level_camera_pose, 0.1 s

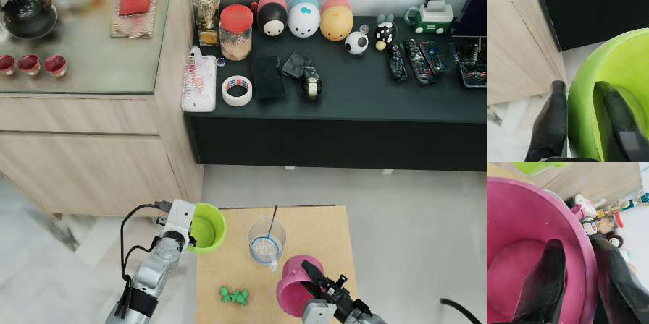R 111 932 220, -65 26 71, 29 -79 55, 19. L -162 965 365, 7 62 78, 94 22 -26, 18. Camera 1295, -2 89 46, 100 2 0
R528733305435526571529421555019 L460741341507562578594522474018

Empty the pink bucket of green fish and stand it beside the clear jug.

R531733309439529574535426557000 L461740342509559580595519475000
